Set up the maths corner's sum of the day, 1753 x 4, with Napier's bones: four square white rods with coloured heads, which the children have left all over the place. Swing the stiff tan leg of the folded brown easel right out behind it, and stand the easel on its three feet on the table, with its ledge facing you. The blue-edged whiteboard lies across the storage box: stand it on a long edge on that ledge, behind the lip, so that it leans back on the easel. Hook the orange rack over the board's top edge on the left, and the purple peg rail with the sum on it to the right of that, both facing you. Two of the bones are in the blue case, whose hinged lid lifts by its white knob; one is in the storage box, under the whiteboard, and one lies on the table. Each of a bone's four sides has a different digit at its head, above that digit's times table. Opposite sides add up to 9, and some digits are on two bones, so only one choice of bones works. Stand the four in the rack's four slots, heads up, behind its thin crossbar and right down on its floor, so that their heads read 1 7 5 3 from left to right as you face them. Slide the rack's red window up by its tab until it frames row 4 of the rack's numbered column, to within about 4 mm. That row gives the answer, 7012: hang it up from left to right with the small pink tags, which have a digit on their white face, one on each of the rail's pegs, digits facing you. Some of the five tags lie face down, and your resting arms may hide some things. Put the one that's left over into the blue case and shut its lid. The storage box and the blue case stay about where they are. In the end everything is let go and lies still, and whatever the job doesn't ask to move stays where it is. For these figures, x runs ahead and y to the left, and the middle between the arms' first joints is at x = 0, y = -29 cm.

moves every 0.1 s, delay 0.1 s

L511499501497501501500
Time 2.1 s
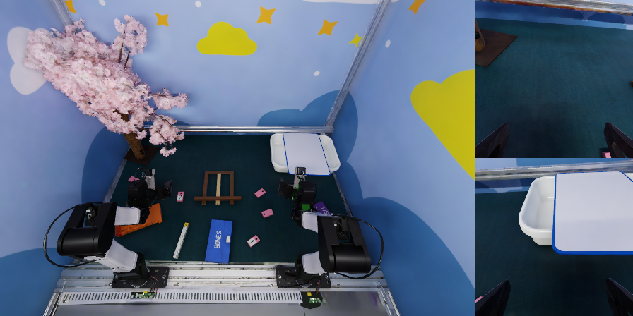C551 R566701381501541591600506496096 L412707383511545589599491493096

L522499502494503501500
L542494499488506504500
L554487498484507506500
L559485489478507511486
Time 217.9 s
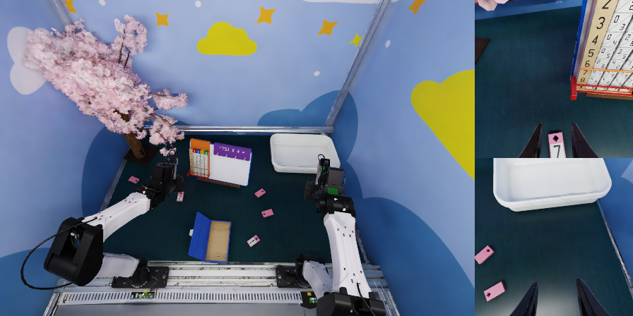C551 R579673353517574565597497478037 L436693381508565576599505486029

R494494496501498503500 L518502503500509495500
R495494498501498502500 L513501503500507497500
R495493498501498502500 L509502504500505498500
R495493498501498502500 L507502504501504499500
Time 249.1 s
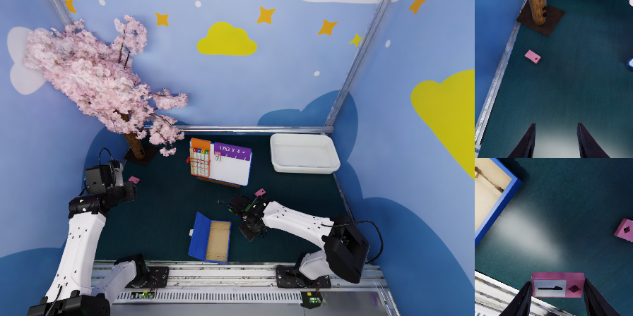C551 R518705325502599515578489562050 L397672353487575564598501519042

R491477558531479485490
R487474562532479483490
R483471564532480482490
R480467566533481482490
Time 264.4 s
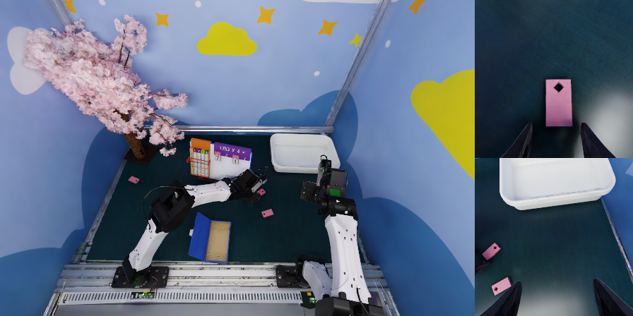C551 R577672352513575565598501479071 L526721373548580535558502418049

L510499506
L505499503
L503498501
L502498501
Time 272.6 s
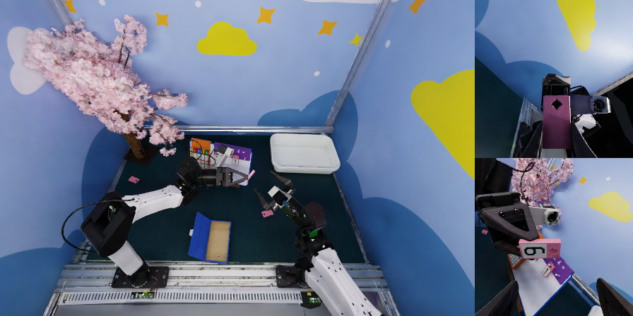C551 R526648347434485574570453554078 L512646347599492493489416447027

R549523516469527507500 L501556490498474531490
R551530515467527507500 L494561490498474535490
R551531511467527507500 L487563488497475537490
R552529509468528508500 L480562486497476539490
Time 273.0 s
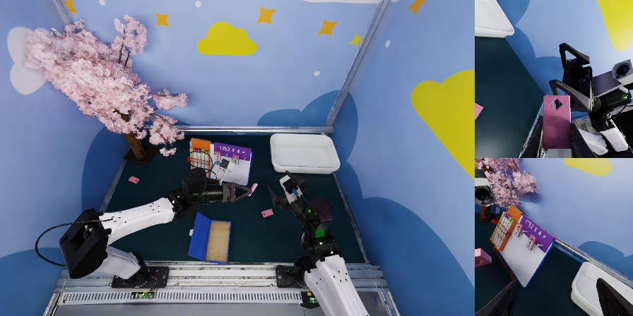C551 R540653352456504590585471543078 L513657340598516514521417449027

R549528505468528508500 L474563484497477539490
R549528504468528508500 L469564483496478540490
R548527501468528508500 L465562483497478540490
R548525499469528509500 L462560483497477539490
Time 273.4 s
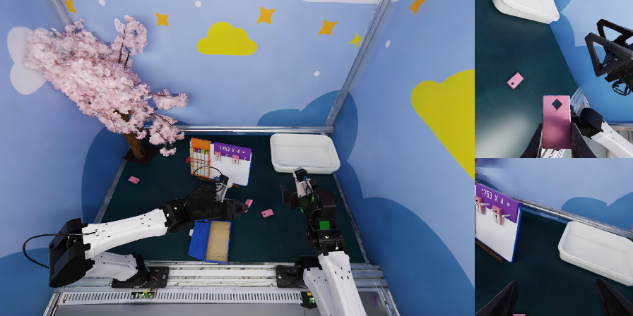C551 R555661355482531593596486524078 L508672331582548530557429458027

R545522496470527509500 L460554484499477538490
R544521493471527509500 L459549485501476536490
R538517490474525508500 L458550487504476536490
R533514487477523507500 L456554486507476537490
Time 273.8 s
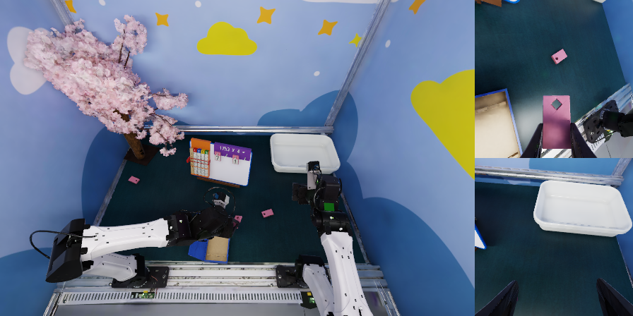C551 R569668356503559581600497499078 L499688322555573540583453471027

R524508487483518506500 L456553488510478536490
R518503488488514505500 L457548491513480533490
R511499491494509504500 L463537497513484526490
R506497494497506503500 L470527500512488520490
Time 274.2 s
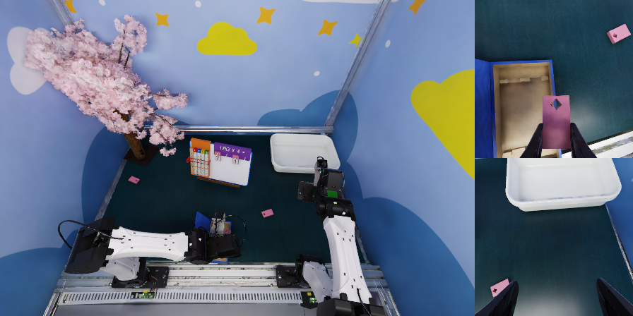C551 R576673353512573567599499483078 L490705315521583551597485483027

R503495497499504502500 L479513504510492512490
R503493499500503501500 L484505505508495509490
R503492500 L487502505506497507490
R502491501 L487502504505498508490
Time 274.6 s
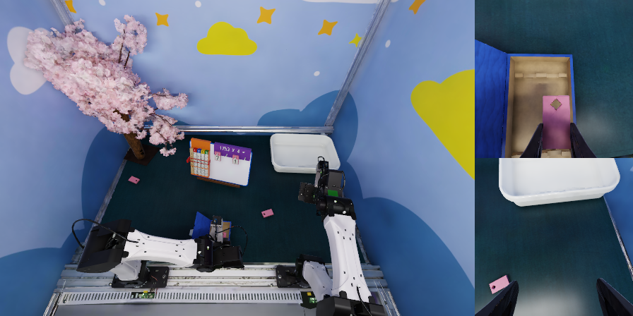C551 R576674352513576564598500481078 L487709315512581557599492490027

R502492501 L488503503504499508490
R502496500 L488503502504499508490
L490503502503500507490
L493502501502500505490
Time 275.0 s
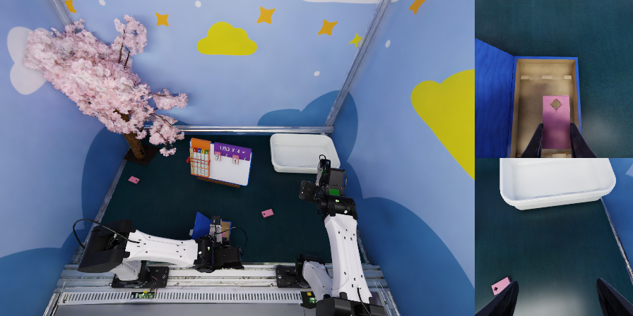C551 R577672352514575565598500479078 L485710316509580560600496491027

L496500501501500503490
hold
hold
L503499500
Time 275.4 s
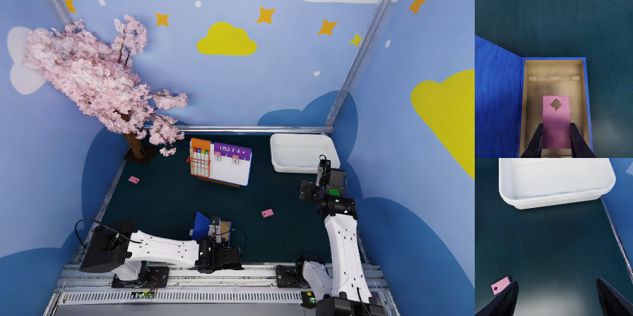C551 R577672352514575565598501479078 L483710316505579561600500491027

L503499500
L503499499
L502499499
L502500500
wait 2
L501508499
L502516499
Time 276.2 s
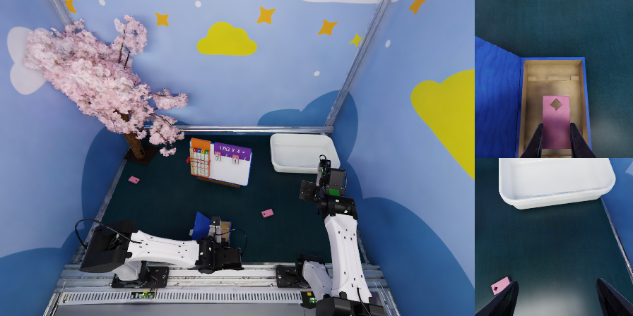C551 R577672352514575565598501479078 L483710316506579561600500491027

L501523499
L499528498
L498524498
L499518499
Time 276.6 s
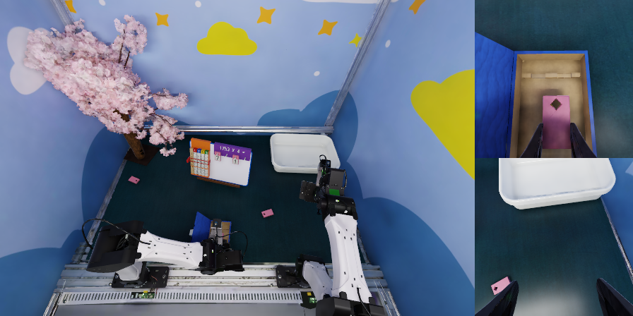C551 R577672352514575565598501479078 L484716316505579561600501491027

L499511499
L498507499
L497506499
L496506499
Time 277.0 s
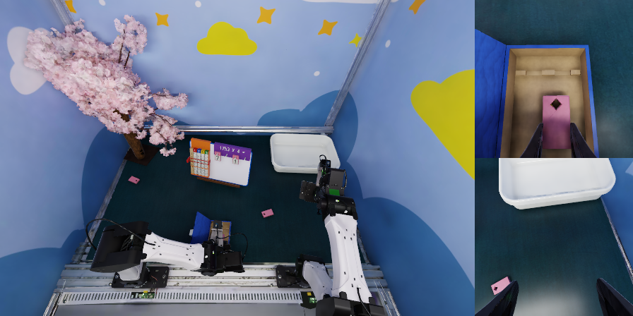C551 R577672352514575565598501479078 L485718316507579561600499491027

L495506499
L495506499
L495505499
L497503499
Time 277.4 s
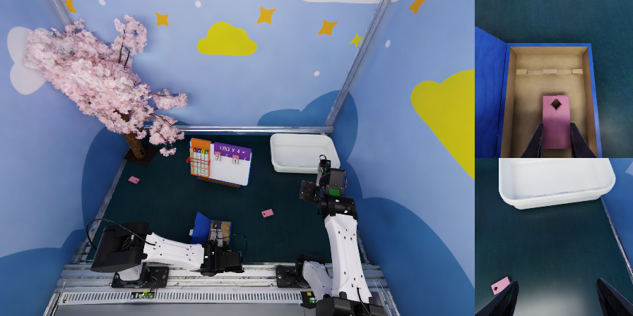C551 R577672352514575565598501479078 L484719316506579561600499491027

hold
hold
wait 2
L500500500501500500516
L500500500501500500516
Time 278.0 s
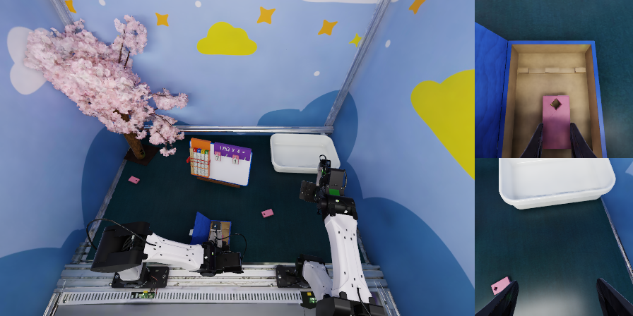C551 R577672352514575565598501479078 L484720316506579561600499491027

L500500500501500500514
hold
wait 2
L499491495
L499483488
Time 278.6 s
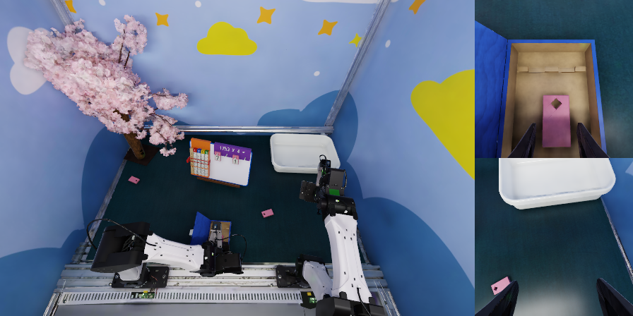C551 R577672352514575565598501479078 L484720315506579561600499491042

L499476485499500500500
L501468486
L502457498492499497500
L501450508486500497500
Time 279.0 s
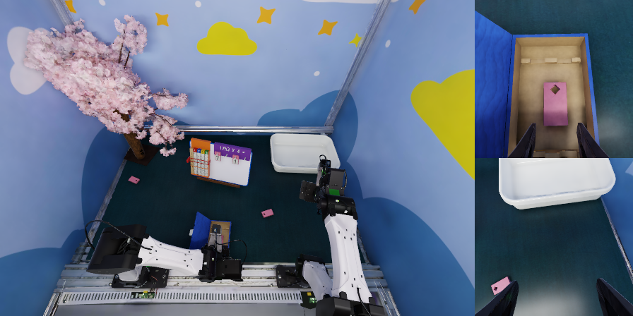C551 R577672352514575565598501479078 L484715311506579561599500490042

L490442520479503497485
L479438526474507498485
L462443524471512497481
L452448518469517496488
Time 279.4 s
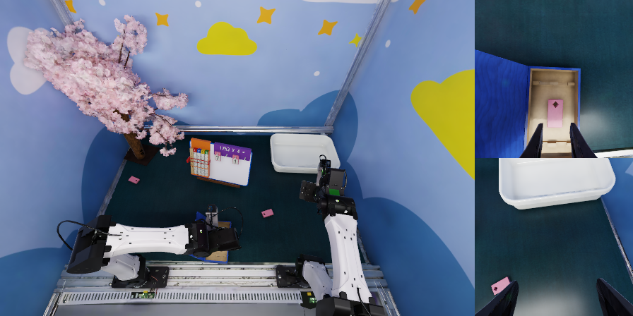C551 R577672352514575565598501479078 L481697322509588547600492496025

L443464507470520493485
L441473499470521489490
L451488492473520484490
L463499489476518480500
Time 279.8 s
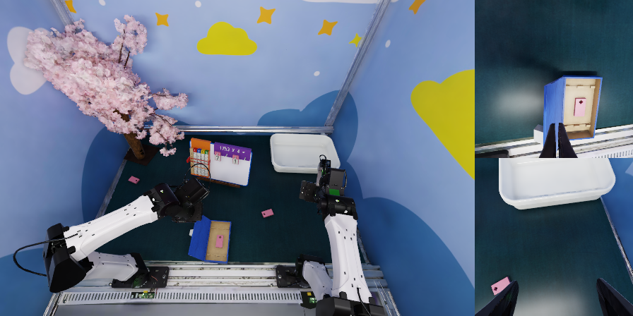C551 R577672352514575565598501479078 L460687332516596522599484496002

L482513487481516478500
L496521489486513477500
L513526492492510480500
L525529498497508483500
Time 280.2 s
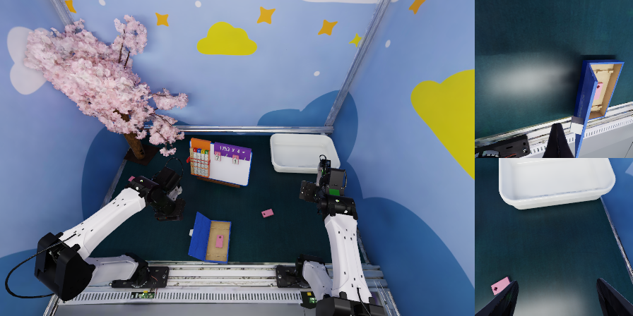C551 R577672352514575565598501479078 L448694331529596500596471497000

L531526503501506486500
L532522505503505488500
L535503507504503489500
L537487507504501490500
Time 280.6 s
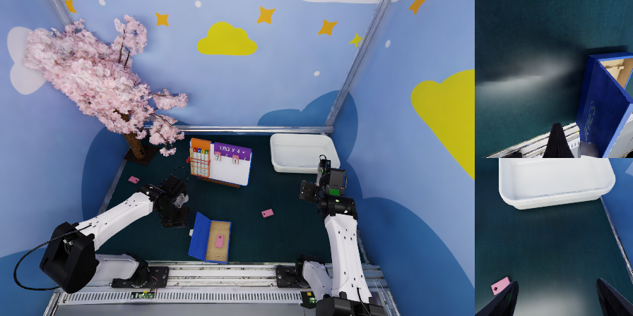C551 R577672352514575565598501479078 L452705329534594494594465493000

L543476506503500491500
L547470505502499492500
L551474505502498493500
L551481503501497494500
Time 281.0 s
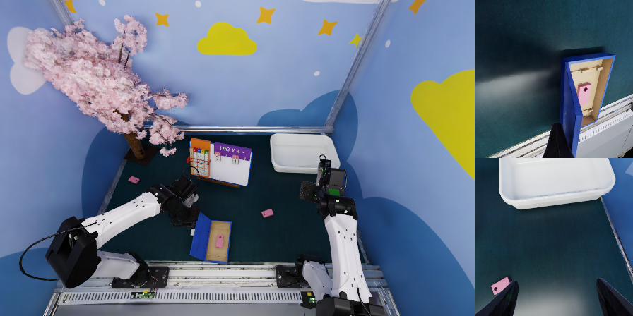C551 R577672352514575565598501479078 L463702328537593495592463489000

L551491502500497494500
L550498503500497494500
L548506505501497493500
L546511506502497493500
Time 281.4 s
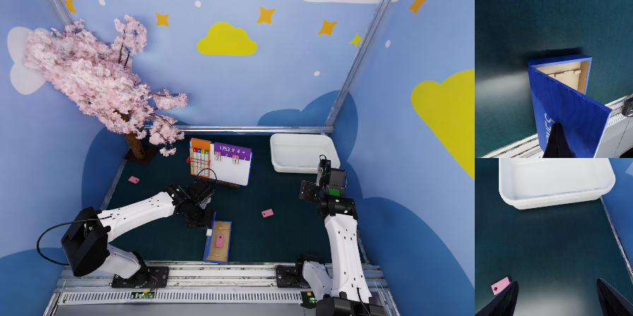C551 R577672352514575565598501479078 L476704327535593493593464490000

L541516507502498492500
L536520507502498492500
L528518507502498492500
L520515505502499493500
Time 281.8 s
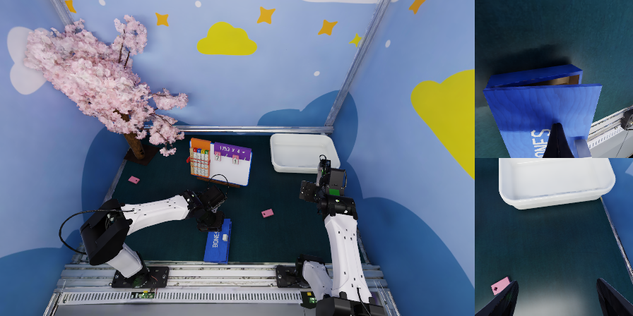C551 R577672352514575565598501479078 L486712327536593494593463491000

L515505505502500493500
L513499504502500494500
L509499502501500496500
L507499501500501497500
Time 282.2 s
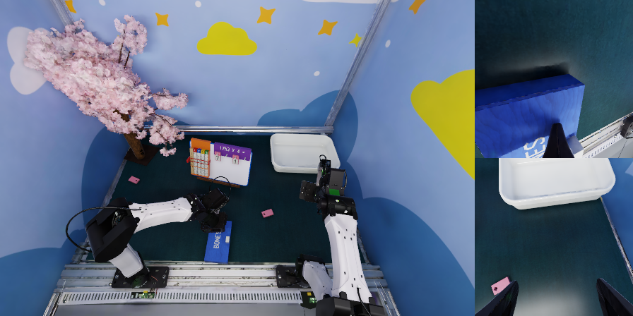C551 R577672352514575565598501479078 L488715328539592496592461492000

L506500500499501497500
L505500499499501497500
L505500499
L503500499
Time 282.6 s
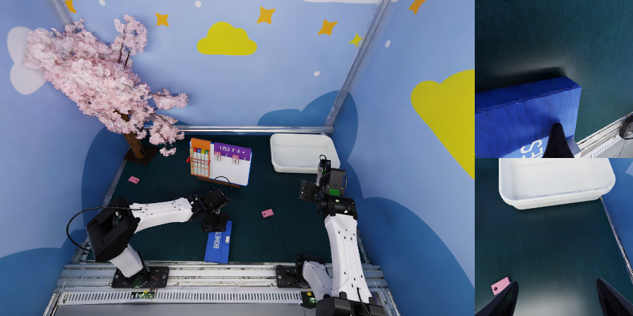C551 R577672352514575565598501479078 L489715328540592497591460492000

hold
hold
hold
hold
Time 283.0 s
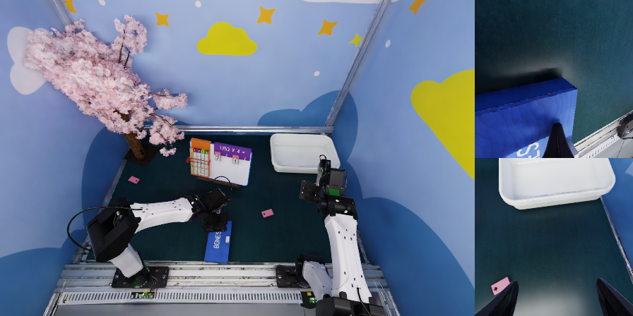C551 R577672352514575565598501479078 L490715328542591497591458491000

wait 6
R492507499499497501500 L495490499
R485514498498495501500 L492480500
R472527494495491502500 L490469501
R461540489492488503500 L488459503
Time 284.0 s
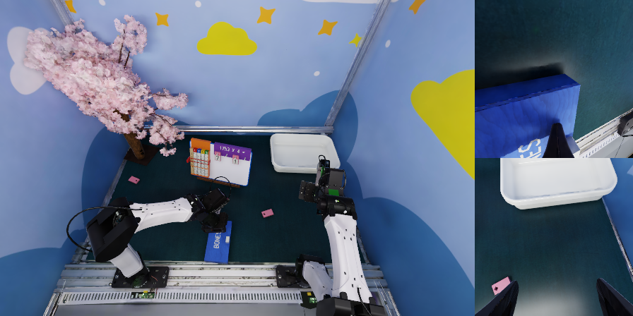C551 R575673352512575565598501481078 L488715327540592494591460493000

R453549487490485502500 L484457510505499499500
R451552486489484502500 L478462514508499499500
R450553487489482500500 L460466519511497503500
R450552488489482499500 L447467524514495506500
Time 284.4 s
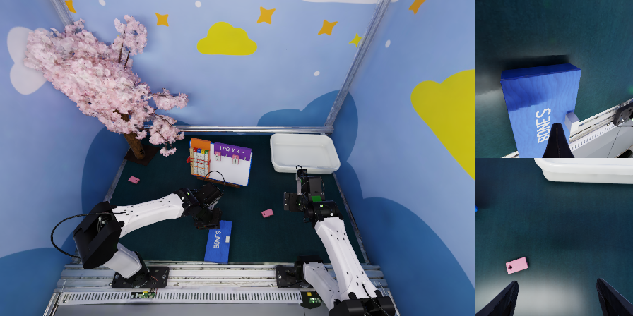C551 R559687348498582558600502501078 L482706328539592495592461495000

R453550489489482497500 L433466528517494508500
R457547489490483497500 L426468527519493510500
R469537491493487497500 L422470525520494512500
R477530492495491498500 L421471523520494513500
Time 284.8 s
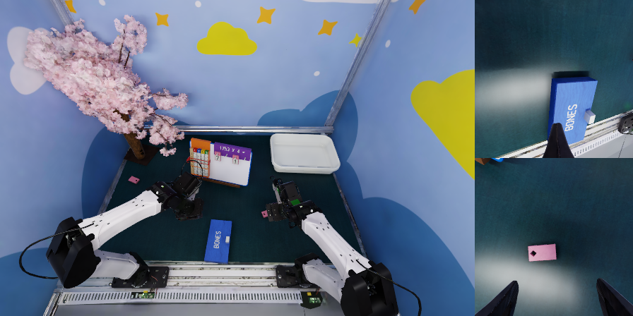C551 R543703345488588545597501524078 L463696337534593512594466499000

R488518495497495499500 L421470522521494514500
R495511496 L421470522522494515500
R500508496 L421469520523494516500
R501508494 L421467521523494517500
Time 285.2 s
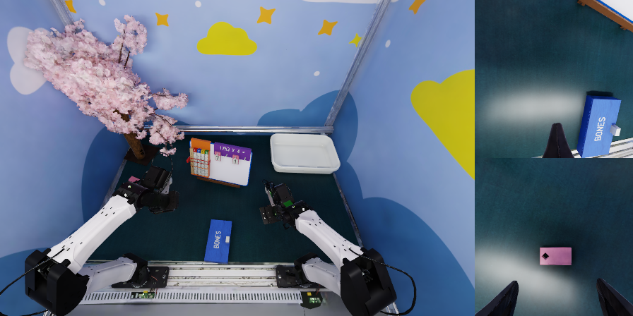C551 R539706345486589543595501530078 L438688344522592533597475506000

R501509493497500498500 L422466520523493519500
R501509492497500498500 L423465520523493520500
R501508493497500498500 L430465517521494520500
R502506495 L437465516520495520500
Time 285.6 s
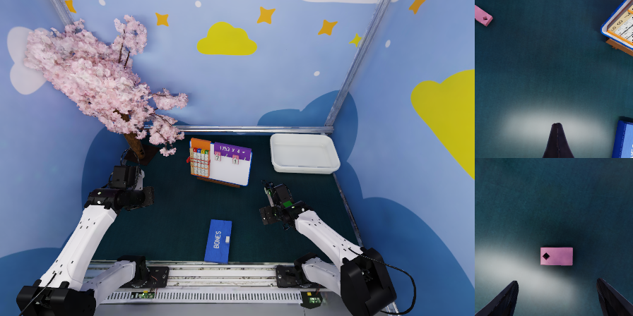C551 R539707344486589543595501530078 L414681349504586550598486515000

R502503497 L454469513516498517500
R501502497 L466472511514499514500
R501501498 L480477510511501511500
R501501498 L488479509510501508500
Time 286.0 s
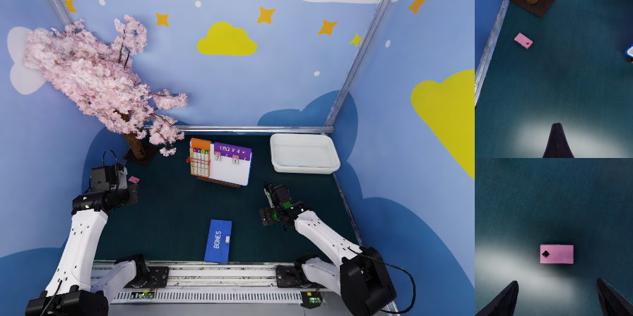C551 R539708343486590542595500530078 L400677351492581558598496519000

R501501499 L493481508509501507500
L493482508509500506500
L493482507509500505500
L493483507508500505500
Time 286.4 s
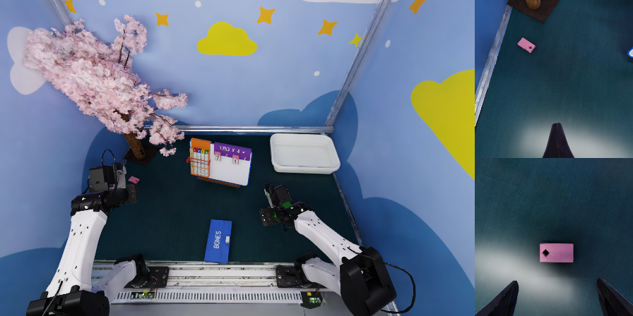C551 R539708343487590541595500530078 L399676352491580559598498518000

L494485506507499504500
L496490504505499503500
L498493503503500501500
L499496502
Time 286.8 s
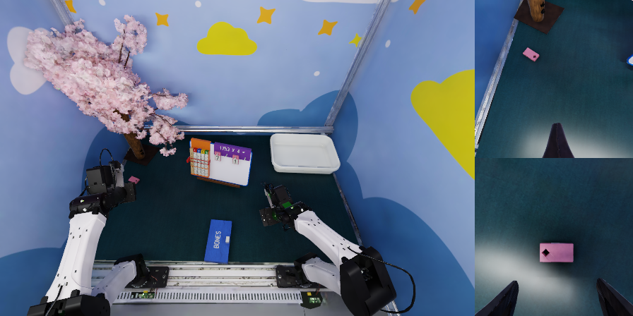C551 R539709343487590541595500530078 L398673353488576564598501518000

L500498501
hold
L501498501
hold
hold
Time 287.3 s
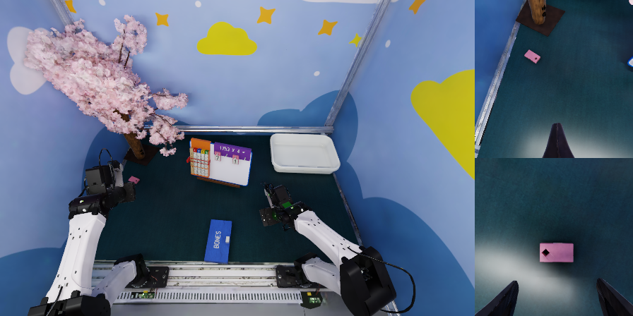C551 R539709343487590541595500530078 L397672353487575565598501518000

hold
hold
hold
hold
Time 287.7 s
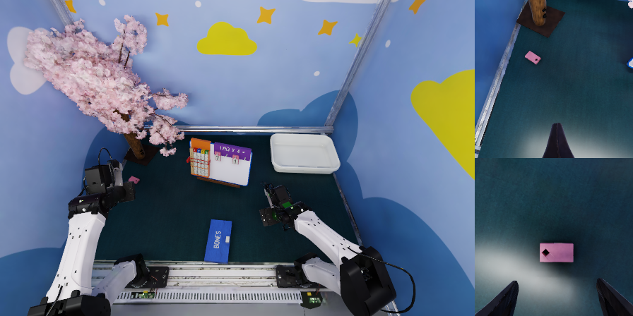C551 R539709343487590541595500530078 L397671353487575565598501518000

hold
R498510504
R497520509
R496528513
R494528518
R492519520505499503500
